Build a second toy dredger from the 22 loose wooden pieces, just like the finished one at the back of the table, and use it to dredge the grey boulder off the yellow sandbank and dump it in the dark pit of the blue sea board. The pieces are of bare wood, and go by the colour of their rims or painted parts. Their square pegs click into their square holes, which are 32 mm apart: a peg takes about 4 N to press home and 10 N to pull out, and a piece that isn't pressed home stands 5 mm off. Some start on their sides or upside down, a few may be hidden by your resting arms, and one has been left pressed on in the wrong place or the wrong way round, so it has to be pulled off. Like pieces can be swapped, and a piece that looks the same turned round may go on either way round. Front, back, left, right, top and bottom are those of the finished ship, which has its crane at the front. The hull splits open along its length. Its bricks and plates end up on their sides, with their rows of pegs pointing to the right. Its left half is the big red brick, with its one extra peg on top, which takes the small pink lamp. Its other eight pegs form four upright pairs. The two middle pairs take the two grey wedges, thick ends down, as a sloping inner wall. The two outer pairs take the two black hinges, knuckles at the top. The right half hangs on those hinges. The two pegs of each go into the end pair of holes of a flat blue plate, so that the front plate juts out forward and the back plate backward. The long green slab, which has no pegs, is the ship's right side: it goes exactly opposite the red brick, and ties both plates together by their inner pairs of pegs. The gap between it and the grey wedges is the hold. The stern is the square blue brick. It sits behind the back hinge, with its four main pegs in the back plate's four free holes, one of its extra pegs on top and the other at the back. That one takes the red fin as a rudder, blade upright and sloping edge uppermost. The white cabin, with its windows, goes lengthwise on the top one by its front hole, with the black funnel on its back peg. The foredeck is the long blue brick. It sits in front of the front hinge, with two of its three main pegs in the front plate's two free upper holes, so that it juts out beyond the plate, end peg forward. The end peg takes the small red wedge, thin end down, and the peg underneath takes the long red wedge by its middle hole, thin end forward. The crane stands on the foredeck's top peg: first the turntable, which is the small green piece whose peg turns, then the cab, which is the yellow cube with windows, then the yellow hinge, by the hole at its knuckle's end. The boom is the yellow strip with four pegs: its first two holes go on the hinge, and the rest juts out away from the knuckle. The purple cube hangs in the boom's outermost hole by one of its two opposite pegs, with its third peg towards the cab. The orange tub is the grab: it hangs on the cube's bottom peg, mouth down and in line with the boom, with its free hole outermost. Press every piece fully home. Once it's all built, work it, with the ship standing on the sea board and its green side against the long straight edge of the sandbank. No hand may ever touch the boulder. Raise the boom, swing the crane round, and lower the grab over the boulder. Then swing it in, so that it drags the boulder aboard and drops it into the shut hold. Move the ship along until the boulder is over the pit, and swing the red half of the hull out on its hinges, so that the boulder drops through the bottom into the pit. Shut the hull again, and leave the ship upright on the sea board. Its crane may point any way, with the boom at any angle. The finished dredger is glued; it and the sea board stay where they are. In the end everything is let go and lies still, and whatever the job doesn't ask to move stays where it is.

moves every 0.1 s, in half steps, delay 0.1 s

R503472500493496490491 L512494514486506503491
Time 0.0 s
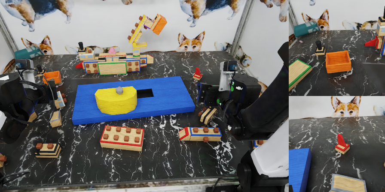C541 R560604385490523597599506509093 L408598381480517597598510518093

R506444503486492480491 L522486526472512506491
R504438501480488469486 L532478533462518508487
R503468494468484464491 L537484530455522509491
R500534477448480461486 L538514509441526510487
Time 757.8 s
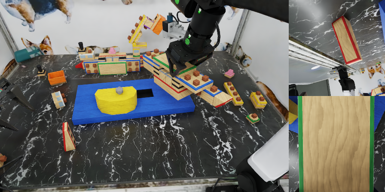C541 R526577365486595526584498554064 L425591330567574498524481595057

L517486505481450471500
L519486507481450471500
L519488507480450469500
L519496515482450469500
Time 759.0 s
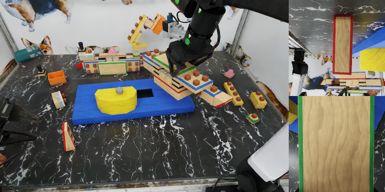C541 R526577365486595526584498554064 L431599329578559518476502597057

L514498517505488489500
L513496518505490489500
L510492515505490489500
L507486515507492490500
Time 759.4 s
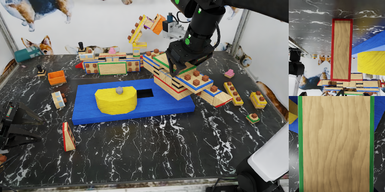C541 R526577365486595526584498554064 L432601330578559520473503596057

L509484514507494490500
L507482513506496491500
L509482511504496490500
L507482510504496490500
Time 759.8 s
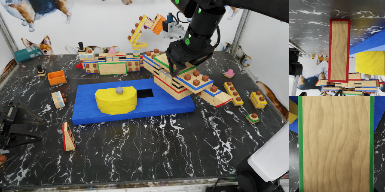C541 R526577365486595526584498554064 L432602330578558522472502596057

L507482510504496490500
L507482510504496490500
L507482510504496490500
L507482510504496490500
L507482510504496490500
L506484508504498493500
L504488507503498494500
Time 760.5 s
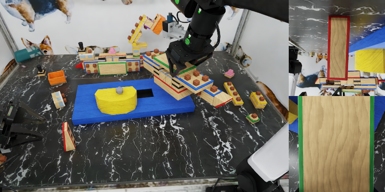C541 R526577365486595526584498554064 L432600331580556523471502596057

L501492504
L501494504
L500496503
L500496503
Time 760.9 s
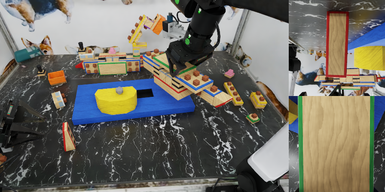C541 R526577365486595526584498554064 L433600331580555524471502596057

L500496503
L500496503
L500496503
L500496503
L500496503
L500496503
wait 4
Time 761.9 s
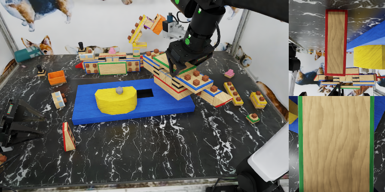C541 R526577365486595526584498554064 L433599332580555524471501596057

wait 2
L521512504500508500500
L537522508500512500500
L543530513500514500500
L530530515500506500500
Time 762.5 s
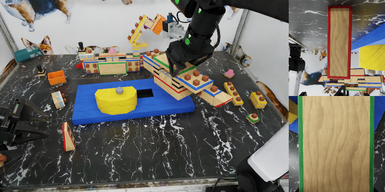C541 R526577365486595526584498554064 L439601332582555516479502598057

L522528518
L519526515
L519524512
L513520512
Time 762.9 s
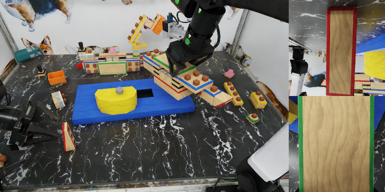C541 R526577365486595526584498554064 L442605333582555515480503598057

L510516513506496500500
L510514513506496500500
L513514510
L510512510
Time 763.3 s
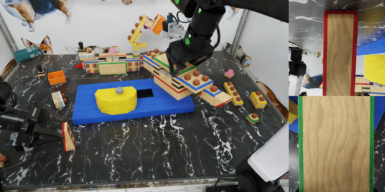C541 R526577365486595526584498554064 L444606334582555515480503598057

L506510508
L503510508
L501508504
L500508503
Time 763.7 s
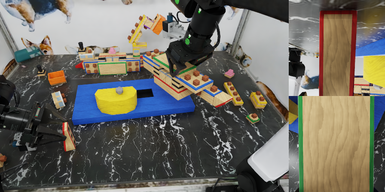C541 R526577365486595526584498554064 L445607334582555516479503598057

L500506503
L500506500
L500506500
L500506500
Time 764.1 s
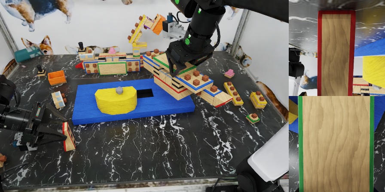C541 R526577365486595526584498554064 L445607335582555517478503598057

L500506500
L500506500
L500506500
L500506500
L500506500
hold
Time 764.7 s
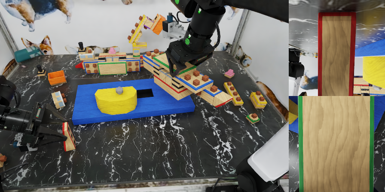C541 R526577365486595526584498554064 L445607335582555517478502598057

hold
hold
hold
hold
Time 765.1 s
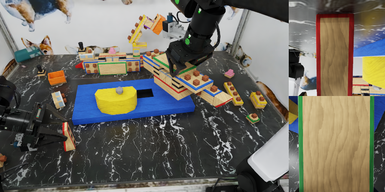C541 R526577365486595526584498554064 L445608335582555518478501598057

L500500500500500500460
L500500500500500500460
L500500500500500500462
L499500499500500500468
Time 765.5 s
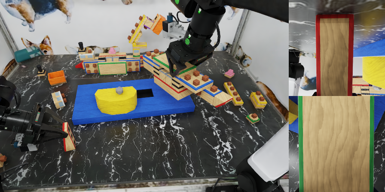C541 R526577365486595526584498554064 L445608335582555518478501598032

L500500500500500500468
L500500500500500500468
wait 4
L499488499
L499476499
L500456500
L500440503
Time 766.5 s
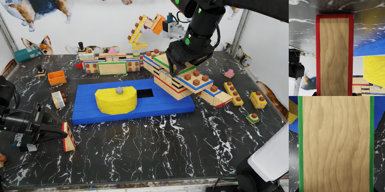C541 R526577365486595526584498554064 L445606334582555518478501598032

L495422511506502511490
L490412516507506521490
L488432516512506534490
L482460513515506542490
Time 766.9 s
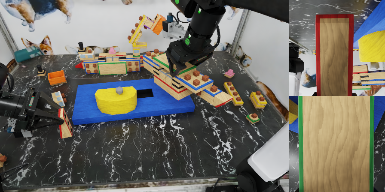C541 R526577365486595526584498554064 L445591339578559521482489598032

L478490509516504546490
L472500517519502549490
L471498530526500550490
L470494540533498552490
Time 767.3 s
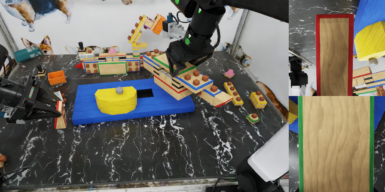C541 R526577365486595526584498554064 L444590339568570522489479597032

L467486552540496550490
L466478561545492549490
L467468571549490544490
L469460576552488544490
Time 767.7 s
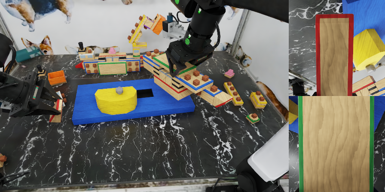C541 R526577365486595526584498554064 L442590343551579534499461592032

L472450581554486541490
L473440585557484539490
L478430590561482534490
L482420591564480531490
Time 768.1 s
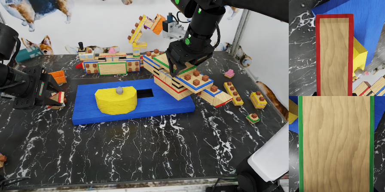C541 R526577365486595526584498554064 L442586350538577551506443582032

L489408589567478526490
L493400588568476524490
L499390585570474517490
L503382581571472513490
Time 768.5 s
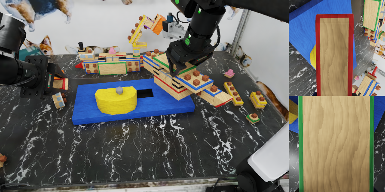C541 R526577365486595526584498554064 L445579357530567568510427568032

L513374573572468506490
L520370566572468503490
L535370556571466493490
L542374549569464489490
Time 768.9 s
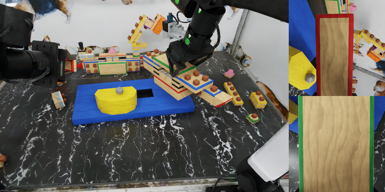C541 R526577365486595526584498554064 L453567364525547585510412545032

L550388534561466483490
L550402523553468479490
L547414515546470475490
L548430505541474475490
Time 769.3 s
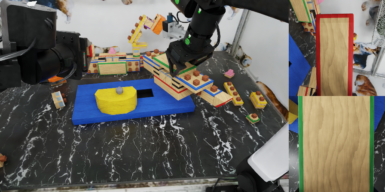C541 R526577365486595526584498554064 L467558365524526594504403525032

L551444496532476475490
L554456491528480477490
L527460498522480480490
L527466495519482480490
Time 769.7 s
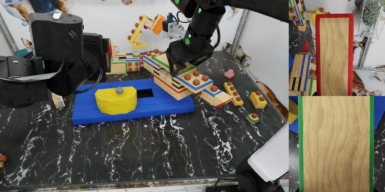C541 R526577365486595526584498554064 L480556362524514596497401515032

L534472488517484483490
L552486481515488484490
L538486487512490487490
L534484488511490486490
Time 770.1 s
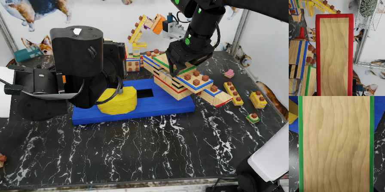C541 R526577365486595526584498554064 L490558357526510596496401512032

L535484484511490486490
L551494476510492487490
L539490482508492489490
L535486484510492487490
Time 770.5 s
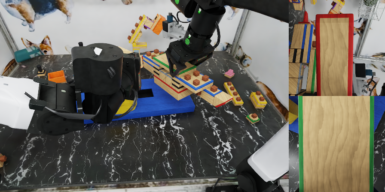C541 R526577365486595526584498554064 L498563352529509595496401511032

L536486482508492486490
L552498475510496487490
L538494481507496490490
L536498482507496490490
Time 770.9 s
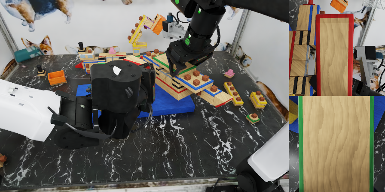C541 R526577365486595526584498554064 L507568347533508594496401510032

L538498481507494490490
L550510474507496493490
L536506480506496494490
L534506482506496494490
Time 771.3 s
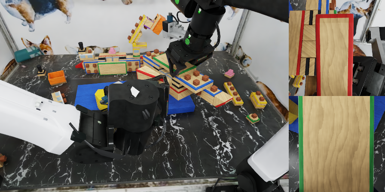C541 R526577365486595526584498554064 L514573342537508592497401510032

L538506484506496494490
L548514479506498494490
L538514481506498497490
L532506490506496497490
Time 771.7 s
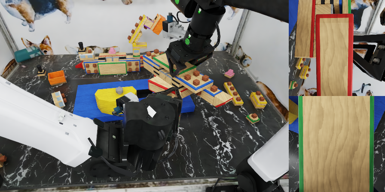C541 R526577365486595526584498554064 L521579338541508591499400510032

L530496501506494494490
L530494504506494494490
L526498502506496497490
L521498501506496497490
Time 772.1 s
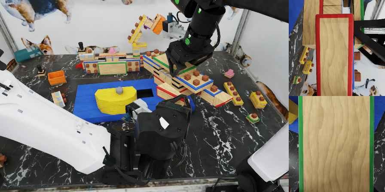C541 R526577365486595526584498554064 L525581337542508591499400509032

L520494502506496497490
L521492504504496496490
L520492502504496496490
L521494501506496497490
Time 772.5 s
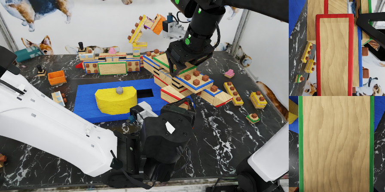C541 R526577365486595526584498554064 L527583337542508590499400509032

L518496501506496497490
L514492503506496497490
L509488506504496496490
L506482506504496496490
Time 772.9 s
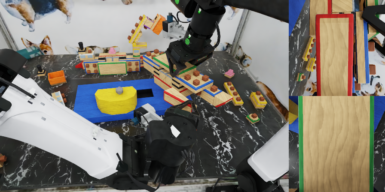C541 R526577365486595526584498554064 L529584336543508590500400509032

L506482506504494496490
L504482507504494496490
L504484507504494496490
L503486506504494496490
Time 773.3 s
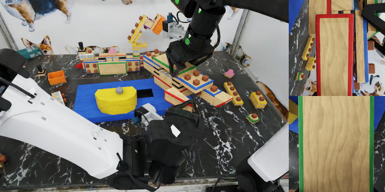C541 R526577365486595526584498554064 L529584336543508590500400509032

L503486506504494496490
L503486506504494496490
L503486506504494496490
L503486506504494496490
L502488507503494497490
L497492506503494500490
